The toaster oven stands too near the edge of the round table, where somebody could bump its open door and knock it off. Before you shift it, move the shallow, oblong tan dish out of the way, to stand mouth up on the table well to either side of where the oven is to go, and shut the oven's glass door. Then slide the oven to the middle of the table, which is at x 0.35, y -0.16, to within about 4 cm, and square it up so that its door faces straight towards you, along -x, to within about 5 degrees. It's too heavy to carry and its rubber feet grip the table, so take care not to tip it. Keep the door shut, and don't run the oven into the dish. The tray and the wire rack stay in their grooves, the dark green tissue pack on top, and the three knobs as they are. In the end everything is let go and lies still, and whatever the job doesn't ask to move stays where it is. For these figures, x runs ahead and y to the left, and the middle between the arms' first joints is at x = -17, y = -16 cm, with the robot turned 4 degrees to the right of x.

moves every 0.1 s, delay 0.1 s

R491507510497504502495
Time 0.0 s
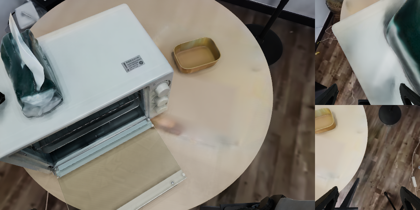C566 R618607312499587549600498505093 L411609299497589546600500505093

R483513519495509504495
R475520527492513506492
R475524528491517507494
R478526527491520506492
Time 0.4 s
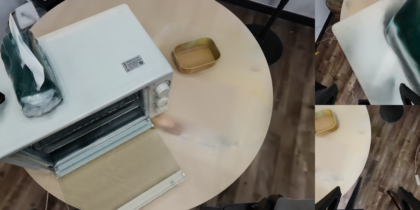C566 R610611319499590544600502500083 L411609299497589546600500505093

R478525526492522505495
R477524525493523504492
R477524525493523503494
R477525525494523502492
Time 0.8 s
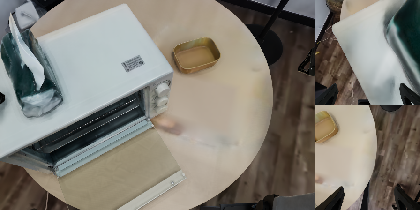C566 R602618326501593537599505486074 L411609299497589546600500505093

R477525524494523502495
R476525524495523501493
R476525523496523500495
R476524524497523499492
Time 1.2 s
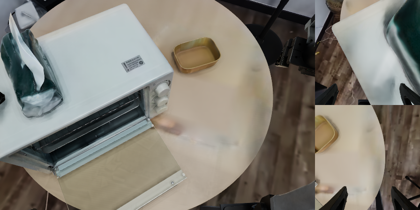C566 R590627335505596529594506466064 L411609299497589546600500505093

R476523524498523498494
R477522525499524498492
R477520525501524498495
R477520525502524497492
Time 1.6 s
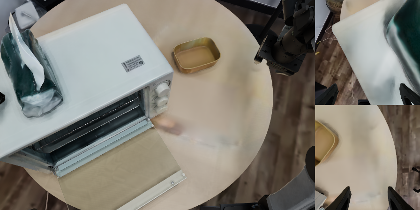C566 R582635341509597524588504452055 L411609300497589546600500505093

R476520524502524497494
R475520524503524496492
R474521523503524496495
R474521521504523496495
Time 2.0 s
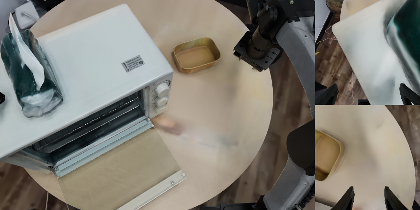C566 R571643349516596522575503434044 L411609300497589546600500505093

R474520520504523496500
R474520518505523495500
R473520518505523495500
R473522514505523495500
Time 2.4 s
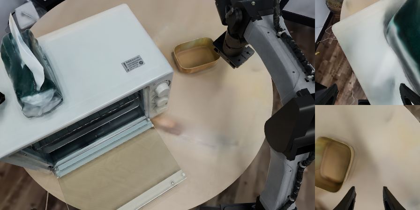C566 R561649355520595523563505423042 L411609300497589546600500505093

R474523513505522495500
R487516505502517495500
R490516503502515494500
R493514502502514494500
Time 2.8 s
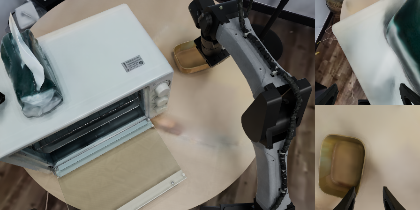C566 R551656361525594524550509414042 L411609300497589546600500505093

R492515503503513494500
R493514500501510494500
R497514498500508494500
R502513499500507495500
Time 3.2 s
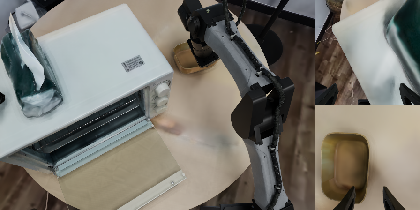C566 R546660363528593525540513409042 L411609300497589546600500505093

R504513499500506495500
R503513500500505495500
R502514501499504494500
R501516500499503494500
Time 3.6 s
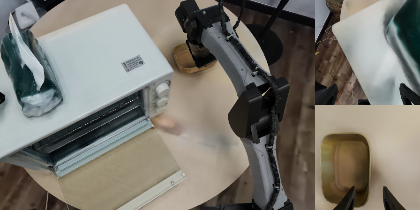C566 R546662364529592525536514408042 L411609300497589546600500505093

R501514500499503495500
R502511498499503495500
R503509498499502495500
R503509498499502495500
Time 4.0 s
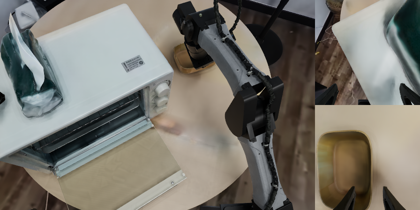C566 R545665365530592525534514407042 L411609300497589546600500505093

R503506498499501495500
R503505498499501495500
R503505497499501495500
R503505497499501495500
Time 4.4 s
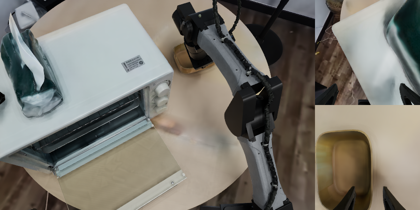C566 R545666365531592525534514407042 L411609300497589546600500505093

R503504497498500495500
R503503497498500497500
R503501497
R503499497
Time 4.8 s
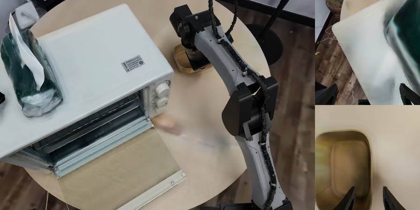C566 R545667365534591525534513407042 L411609300497589546600500505093

R502499498
R502499498
hold
hold
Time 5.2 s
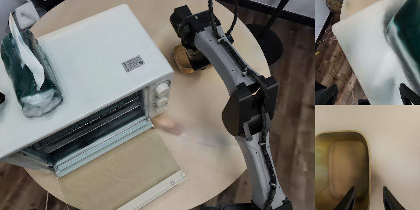C566 R545667364535591523534511407042 L411609300497589546600500505093

R501498500
R500497501
R499496501
R499495502
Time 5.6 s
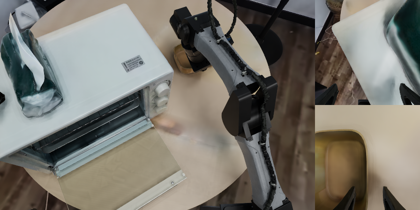C566 R546668364535591522534510406042 L411609300497589546600500505093

R499495502
R501502504502500501495
R503509505502500501495
R505515506502499501492
R505515509503499501494
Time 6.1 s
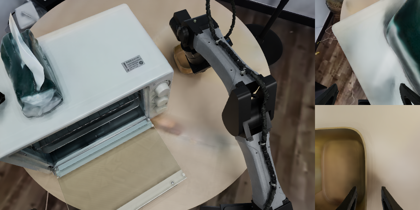C566 R546672363536591521534509406036 L411609300497589546600500505093

R506512512504499502492
R506510514505499502495
R503504511505499502470
R500498509504499502472
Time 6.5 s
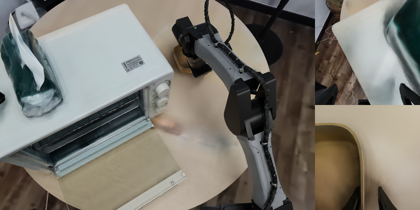C566 R549680365536591522534509406010 L411609300497589546600500505093

R499493507503498502490
R500495503501498501495
R500495503501499501495
R500495503501499501495
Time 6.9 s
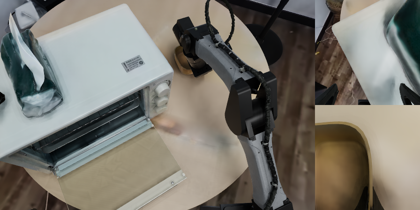C566 R548679366535591523535511407005 L411609300497589546600500505093

R502480504
R505465505
R507451505
R509448502
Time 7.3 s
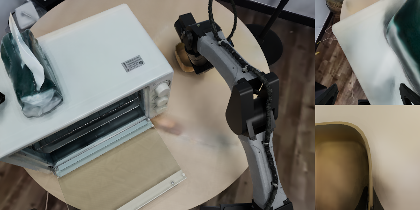C566 R549671368533590527535514407005 L411609300497589546600500505093

R508468495
R505491490494500498495
R504514487491500497495
R501518490492500498495
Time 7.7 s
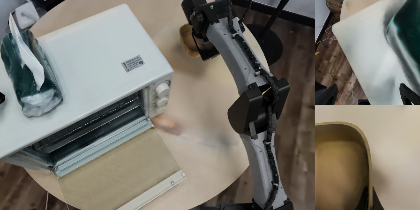C566 R551658369532590530534519408005 L411609300497589546600500505093

R500518495494500498495
R499518496495500499495
R499516498496500499495
R499511498
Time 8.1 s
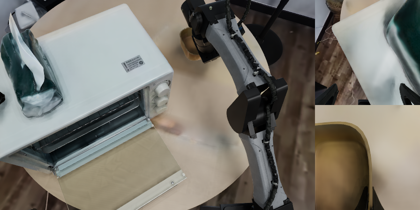C566 R551660368534590526535514407005 L411609300497589546600500505093

R499506499
R499502499
hold
hold
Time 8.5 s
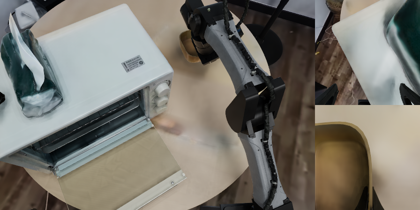C566 R551662368534591525535512407005 L411609300497589546600500505093

hold
R511501504498492501495
R521501507496485502495
R529498510496478504495
R532480518501475506495
R529468522506472508495
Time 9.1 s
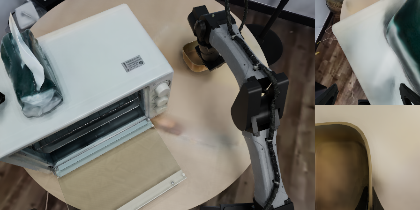C566 R559672366532594515545499411005 L411609300497589546600500505093

R524466524508470508495
R522474521508469507495
R522481520508468506495
R524485518508468506495
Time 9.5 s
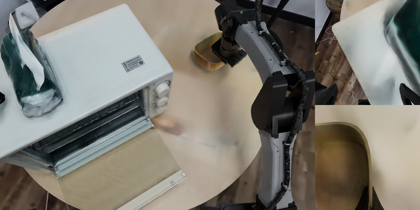C566 R571672369520596520567501426005 L411609300497589546600500505093

R525483519509468506495
R525478520512468505495
R525475518513468505495
R524474516513467504495
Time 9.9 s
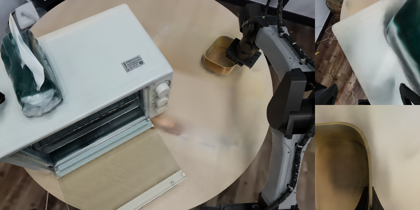C566 R582675370508597523584506446005 L411609300497589546600500505093

R524472516514467503495
R524471515515467501495
R524470514515468500495
R523472514516468500495
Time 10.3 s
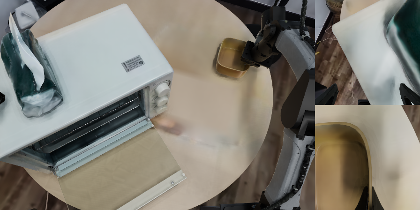C566 R591676371500596527594509467005 L411609300497589546600500505093

R521474514516470499495
R513476513515475500495
R506480512514481500495
R501484513513485500495
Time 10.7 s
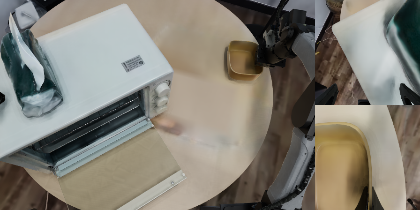C566 R600676371493595531599511489005 L411609300497589546600500505093

R500486512512488500495
R499485512511490500495
R499484509509493500495
R498486507508494500495
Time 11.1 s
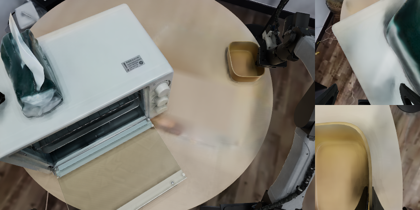C566 R601678372490593535599511499005 L411609300497589546600500505093

R498489506507496501495
R498491505506496501495
R499493504505497500495
R499492503505497499495
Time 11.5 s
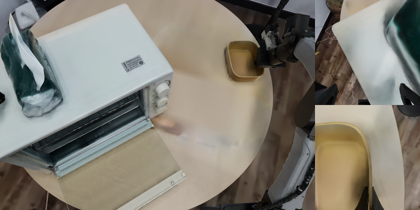C566 R601679373488592538599512502005 L411609300497589546600500505093

R499492502504498499495
R500491501503498499495
R500490500502498499495
R500490500502498499495
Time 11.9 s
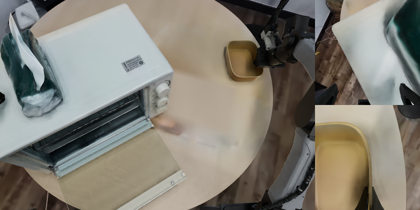C566 R600679374487591539599513504005 L411609300497589546600500505093

R500490500502498499495
R500490500
R500491500
R500491500
R500492501
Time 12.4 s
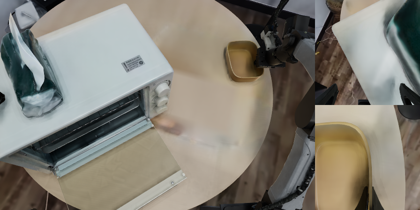C566 R600679373487591539599512505005 L411609300497589546600500505093

R500492503
R500493504
R500493505503501500495
R500494505503501500495
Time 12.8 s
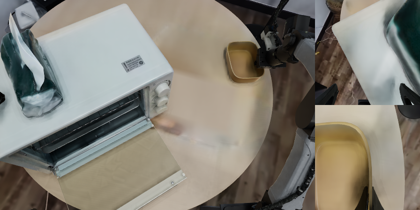C566 R600678373488592538599511505005 L411609300497589546600500505093

R500495504
R500497504
R500500503
R500502502
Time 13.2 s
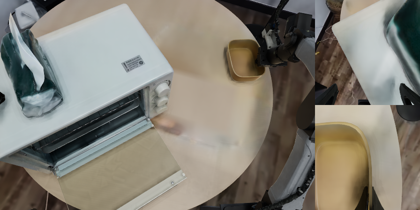C566 R600676374488591540599511505005 L411609300497589546600500505093

R500502501
R500502500
hold
hold
